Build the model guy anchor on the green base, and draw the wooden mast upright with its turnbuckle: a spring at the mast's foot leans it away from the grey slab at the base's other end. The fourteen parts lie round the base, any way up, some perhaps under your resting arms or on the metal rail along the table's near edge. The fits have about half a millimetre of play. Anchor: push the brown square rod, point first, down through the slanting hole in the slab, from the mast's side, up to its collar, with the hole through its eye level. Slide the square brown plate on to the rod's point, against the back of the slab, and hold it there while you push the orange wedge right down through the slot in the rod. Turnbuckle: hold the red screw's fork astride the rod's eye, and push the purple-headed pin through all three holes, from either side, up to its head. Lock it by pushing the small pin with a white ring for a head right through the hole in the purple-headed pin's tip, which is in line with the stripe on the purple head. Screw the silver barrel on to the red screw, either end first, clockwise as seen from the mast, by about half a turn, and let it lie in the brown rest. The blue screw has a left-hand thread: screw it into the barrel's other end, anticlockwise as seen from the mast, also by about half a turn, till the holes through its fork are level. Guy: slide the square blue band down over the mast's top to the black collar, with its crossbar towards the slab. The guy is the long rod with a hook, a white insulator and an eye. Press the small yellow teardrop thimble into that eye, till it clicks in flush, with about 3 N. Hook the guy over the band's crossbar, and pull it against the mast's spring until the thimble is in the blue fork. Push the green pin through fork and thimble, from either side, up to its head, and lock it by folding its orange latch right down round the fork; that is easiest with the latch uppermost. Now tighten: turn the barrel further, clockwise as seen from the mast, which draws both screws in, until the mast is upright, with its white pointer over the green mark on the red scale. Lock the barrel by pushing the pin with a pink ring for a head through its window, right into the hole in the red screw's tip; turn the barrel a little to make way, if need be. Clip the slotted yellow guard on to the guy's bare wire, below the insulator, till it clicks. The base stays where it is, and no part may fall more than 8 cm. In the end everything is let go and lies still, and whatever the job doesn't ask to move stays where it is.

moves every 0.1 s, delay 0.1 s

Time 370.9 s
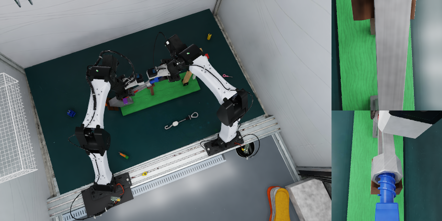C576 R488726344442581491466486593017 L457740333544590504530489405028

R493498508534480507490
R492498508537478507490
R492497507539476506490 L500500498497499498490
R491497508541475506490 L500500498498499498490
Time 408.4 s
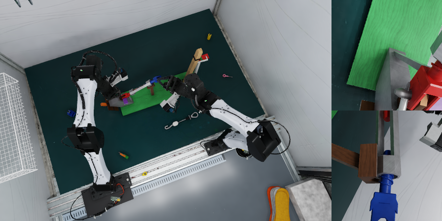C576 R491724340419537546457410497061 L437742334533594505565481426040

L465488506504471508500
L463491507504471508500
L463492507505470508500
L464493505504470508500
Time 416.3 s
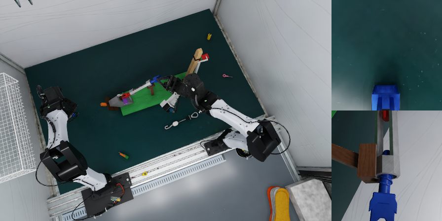C576 R490724340419536546458409497061 L371757314467592518548500588040

L499518498497500498500
L499515498497500498500
L500514498497500498500
L500514497497501498500
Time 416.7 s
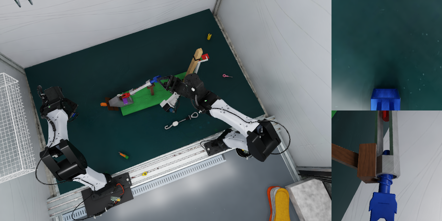C576 R490724340419536546458409497061 L370759314467592518547500588040

L501514498497501498500
L501514497497501498500
L501514497497501498500
L501514497496501498500
L501514497496501498500
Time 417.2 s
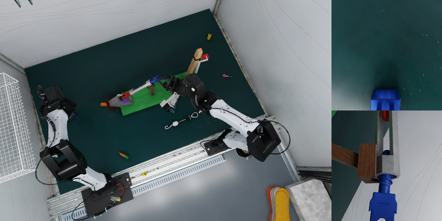C576 R490724340419536546458409497061 L370759314466592518547500588040

L501514497496501498500
L501514497496500498500
L501513497497500498500
L501513497496501498500
L501513497496501498500
L501513497497501498500
L501513497497501498500
L501514497496501498500
L501514497496501498500
L501514497496501498500
L501513497496501498500
L501513497496500498500
L501512497497500498500
L501509498
L501508498
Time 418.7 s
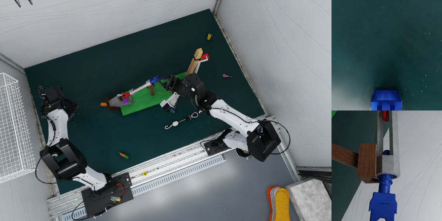C576 R490724340419536546458409497061 L370760314467593517547500588040

L501508498
L501508498
L501508498
L501508498
L501505498
L500503499
L500501499
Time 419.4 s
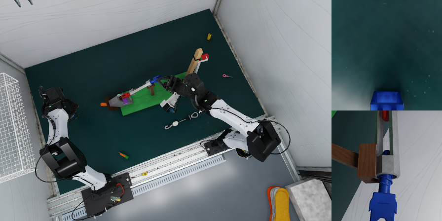C576 R490724340419536546458409497061 L370762314468593516547501588040

hold
L501501499499501500460
L501501499499501500460
L501501499500501500483
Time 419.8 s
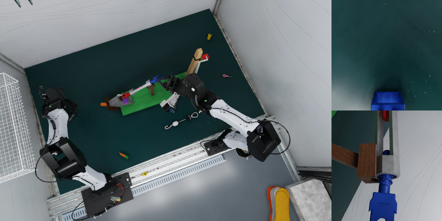C576 R490724340419536546458409497061 L370762314468593516547501588016

L501501499499500499485
L501501499499501499485
L501501499499501499485
hold
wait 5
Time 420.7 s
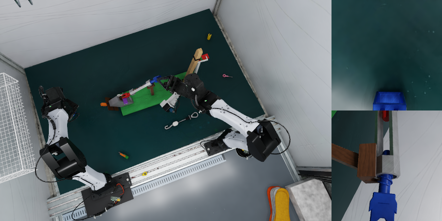C576 R490724340419536546458409497061 L370762314468593516548501588015

R509507495 L501486499
R517514491 L501471499
R525512480497497503500 L505469515505503500490
R528504472496495506500 L510472531510506501490
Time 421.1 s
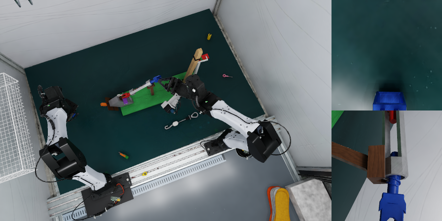C576 R493727339419538545457410498061 L370759313469594514548503588015

R527493467495493510500 L516478541513509501490
R517495473495493508500 L514483535511508501490
R516501477492494506500 L516483541513509502490
R517504480491495505500 L516483545515510502490
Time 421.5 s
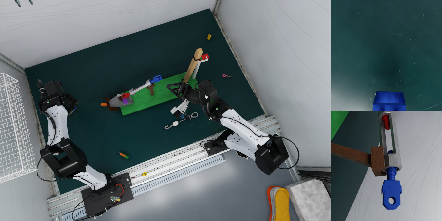C576 R501723332414530541465406497061 L373755320471593522553497585015

R522504479490495506500 L518480551517511502490
R517503481492496505500 L515481545515509502490
R517496493493498504500 L516478546516510502490
R518491504494501503500 L518477547517510502490
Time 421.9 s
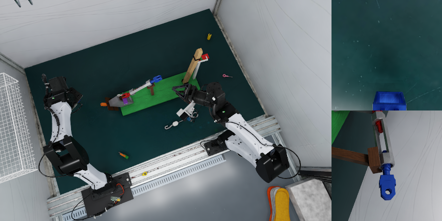C576 R506721328411527538471404500061 L378753330474591532560489579015

R523485513495504503500 L522475551518512501490
R516482509497502503500 L519477544516510501490
R516478507498502504500 L521475544516510501490
R519478506498503504500 L523473544517510502490
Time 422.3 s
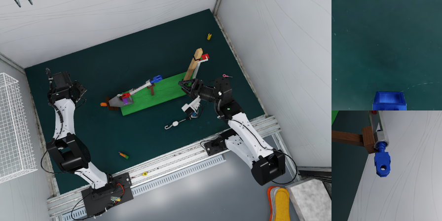C576 R513717333413525542474404504061 L384751340478588543567481572015

R525475509498504504500 L527470549519512502490
R518479505499503504500 L523473542517510502490
R518479503499502504500 L525471542517511501490
R521480502498502504500 L526469542518511501490
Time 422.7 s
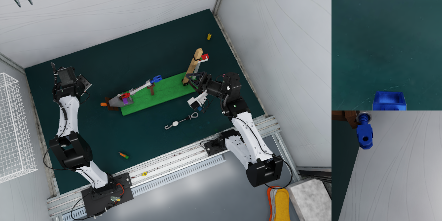C576 R520709338415522547478403505061 L391748348483583553573475563015

R527474504498504504500 L530466546519512501490
R520478501499503503500 L527469539517510501490
R518479497499502503500 L529467538518511501490
R521481496499502503500 L531466538518512501490
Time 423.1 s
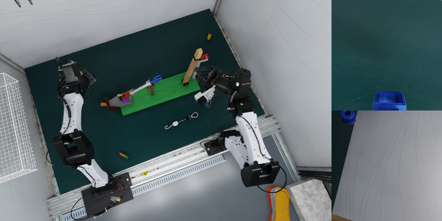C576 R527701341417518552481402505061 L398744357489578561578469554015

R528476498499504504500 L534463541520513501490
R520480496499503503500 L530465536518511501490
R515482492499501503500 L533464534518511500490
R514485491499501503500 L534462534519512500490
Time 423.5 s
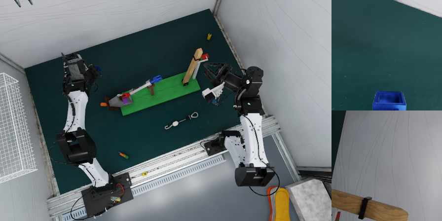C576 R536694343420515558484401504061 L406741364496572569583464543015

R518483492499502503500 L539459537520513500490
R513487493 L533463531518511500490
R507490492499500502500 L536461529519512500490
R505494493498500502500 L537459528519512500490
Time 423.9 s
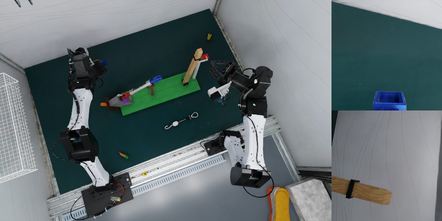C576 R541689342422513561486401503061 L415736370504566575586460531015

R507494494 L542456531521514500490
R506494494499501501500 L536459527519512500490
R502496494 L539458525519512499490
R500500495 L540457523520512499490
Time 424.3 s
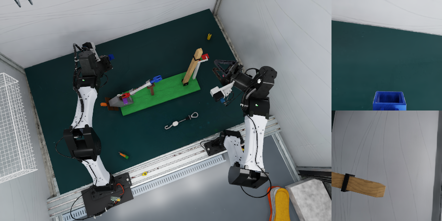C576 R543686342422512562487401503061 L424732375512559580588457519015

R500501495 L544453524522514499490
R500501496 L538457520519512499490
R500500496 L541456518520513499490
R500500496 L542454517520513499490
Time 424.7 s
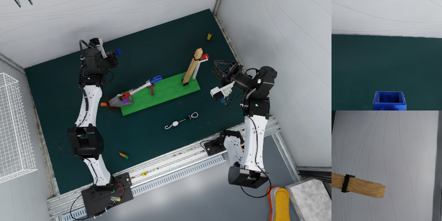C576 R543686342422512561487401503061 L434727379521551583589454506015

R500500496 L547451517522514499490
R500500496 L540455515520512499490
R500500496 L542454512520513499490
R500500497 L543453510521513499490
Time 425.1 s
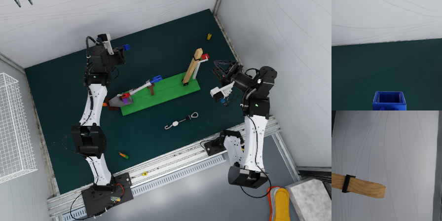C576 R543687342422512561487401504061 L444722382530543585588453492015

R500500498 L548450510522514498490
L541454507520512498490
L544453505520513498490
L544452503521513498490
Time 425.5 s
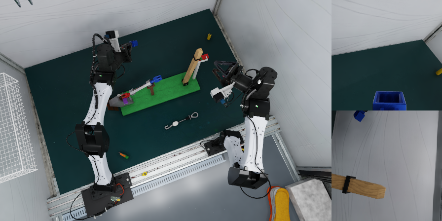C576 R543686341422512561487401504061 L454717384539535585586454479015

L548449502523514498490
L540454501520512498490
L542453498520513498490
L543451496521513498490
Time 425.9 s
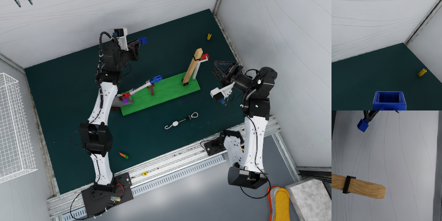C576 R543686341422512561488401504061 L465712385548526583583455466015

L548449494523514497490
L540454494520512497490
L542454491521513497490
L542453488521513497490
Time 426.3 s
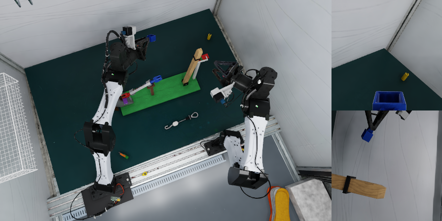C576 R543686341422512561488401504061 L476706384557518580578458453015

L547450486523515497490
L538454488520512497490
L540453484521513497490
L540454481521513497490
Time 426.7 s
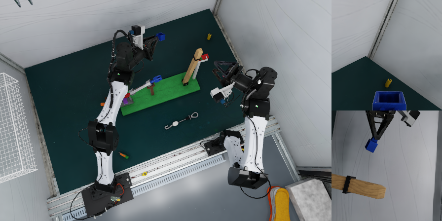C576 R543686341422512561488401504061 L486701382566509575572462441015

L544452479523514496490
L536457482520511497490
L537457479521512496490
L537457476521513496490
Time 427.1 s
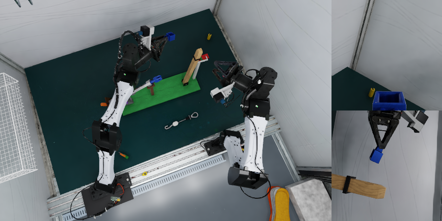C576 R543686341422512561488401504061 L496696378573501568565468431015

L541454473523514496490
L533459476520511496490
L534459472520512496490
L535458469521513495490
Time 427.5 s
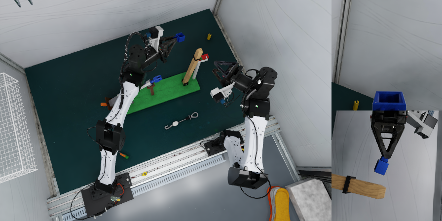C576 R543686341422512561488401504061 L506691374580494560557475422015

L535458468522513495490
L530461472520511495490
L527464472518510496490
L522466474517509496490
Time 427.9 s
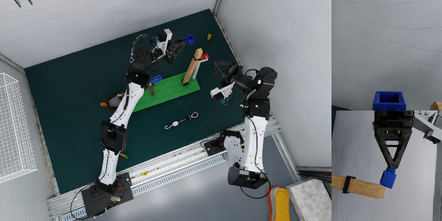C576 R543686341422512561488401504061 L515686368585486550548482414015

L519468475516508496490
L517470476515507495490
L516472478514506496490
L513474481513505496490
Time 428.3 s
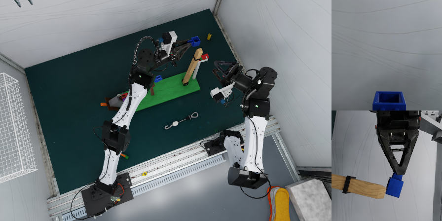C576 R543686341422512561488401504061 L519683364588482544542488410015

L511475482512505496490
L510476483512504496490
L511476482512504496490
L512475482512505496490
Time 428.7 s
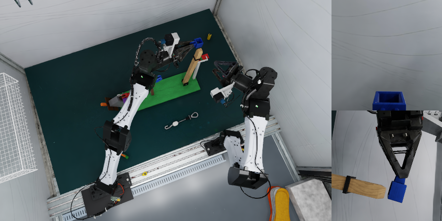C576 R543686341422512561488401504061 L521682362589481541540490409015

L512475482512505496490
L509477484511504496490
L506479486510503496490
L505479487509502496490
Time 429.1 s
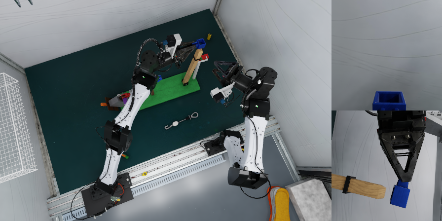C576 R543686341422512561488401504061 L523681361590479538537493408015

L505480488509502496490
L505481488508502496490
L505481488508502496490
L505481488508502497490
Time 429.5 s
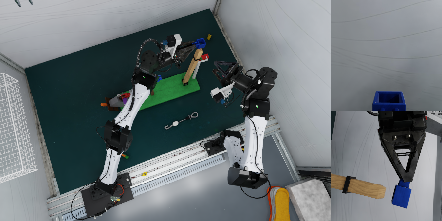C576 R543686341422512561488401504061 L523680361590479538537493407015

L505482488508502497490
L505482488508502497490
L505482488508502497490
L505481488507502496490
L505482488507502496490
L505482488507502496490
L505482488507502497490
L505482488507502497490
L505482488507502497490
L505482488507502497490
L505482488507502497490
L505482488507502497490
L505482488507502497490
L504483489507502497490
L502484491506502497490
L500487494504501498490
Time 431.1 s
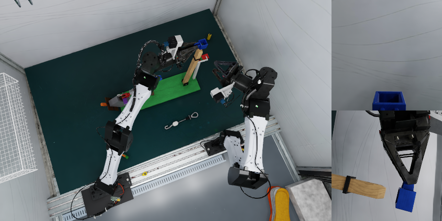C576 R543686341422512561488401504061 L525679359590476536536496407015

L498490497503500498490
L498491498
L498492498
L498493498
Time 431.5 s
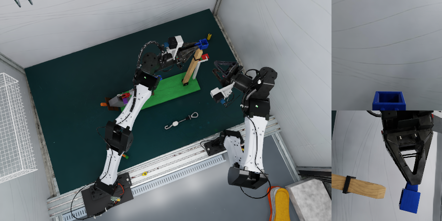C576 R543686341422512561488401504061 L525678358590475535535498406015

L498493498
L498493498
L498494499
L498491498
L497489497
L497489497
L497489497
L498492498
L498494499
L498495499
L498494499
L498494499
L498494499
L498494499
L499494499
L499494499
L499495499
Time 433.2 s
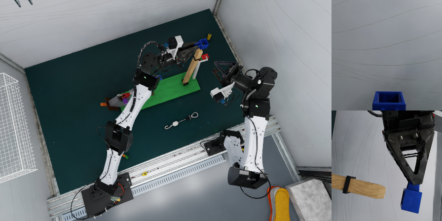C576 R543686341422512561488401504061 L525677358590474534535498406015

L499497499
L499498499
L499497499
L499498500
L499498500
L499498500
L499498500
L499498500
L499498500
L499498500
L499498499
L499498499
L499498499
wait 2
L499501501
L497503503499500501490
L497507503
L498511502
L499511501
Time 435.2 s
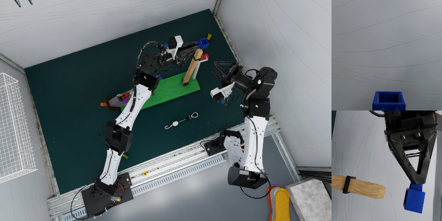C576 R543686341422512561488401504061 L525676358590473534535499406016

L499514501
L498513501
L497512501
L497511500
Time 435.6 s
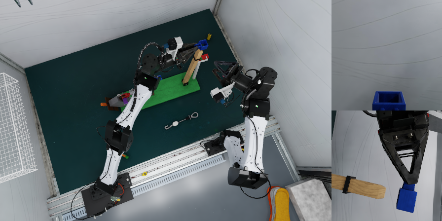C576 R543686341422512561488401504061 L525679358590474534535498406016

L496511500
L496510500
L496506500
L496501499
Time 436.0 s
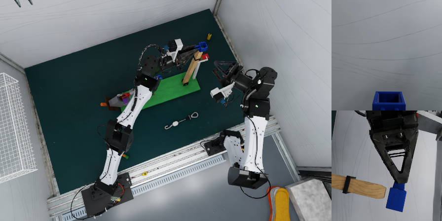C576 R543686341422512561488401504061 L525683358590474534535498406016

L495500500
L496501500
L496502500
L496502500
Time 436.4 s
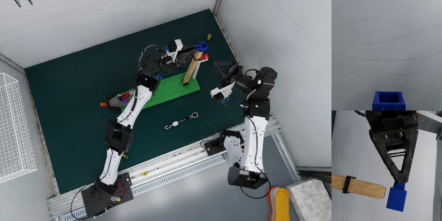C576 R543686341422512561488401504061 L525683358590474534535499406016

L496502500
L496502500
L496502500
L496500500
L497497499
L498495498
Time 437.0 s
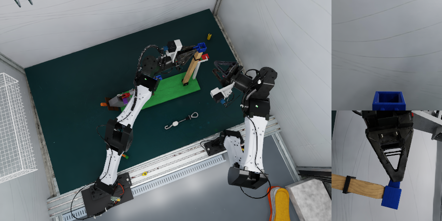C576 R543686341422512561488401504061 L524684359591475534535498406016

L499495498
L499495498
L499495498
L499495498
L499495498
L499495498
L499496498
L499497499
hold
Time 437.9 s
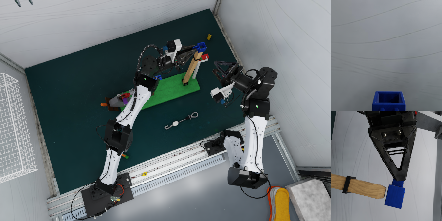C576 R543686341422512561488401504061 L524683358591474534535498406016

hold
L500502501
L500502501
L500502501
L501503501
L501504500
L501504500
L500504500
hold
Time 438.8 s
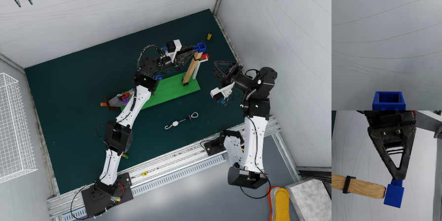C576 R543686341422512561488401504061 L524684358591475534535498406016

hold
L500498499
L500498499
L500498500
